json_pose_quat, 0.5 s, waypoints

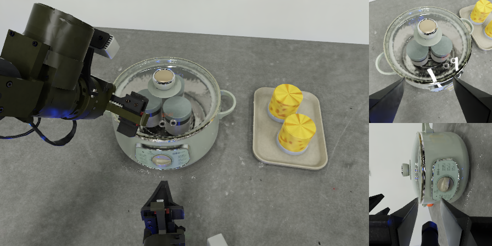R 268 59 145, 97 12 -21, -21 -3 -98, 30. L 374 136 236, 57 -25 -78, -40 -92 0, 65. Camera 73 6 605, 60 6 -80, 9 -100 0
{"right": {"position": [0.268, 0.059, 0.145], "rotation": [0.470, -0.584, 0.513, -0.419], "gripper": 0.030}, "left": {"position": [0.374, 0.136, 0.236], "rotation": [0.070, 0.923, -0.191, 0.326], "gripper": 0.065}}

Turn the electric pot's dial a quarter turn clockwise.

{"right": {"position": [0.268, 0.059, 0.144], "rotation": [0.471, -0.585, 0.513, -0.416], "gripper": 0.031}, "left": {"position": [0.370, 0.139, 0.237], "rotation": [0.070, 0.925, -0.190, 0.323], "gripper": 0.066}}
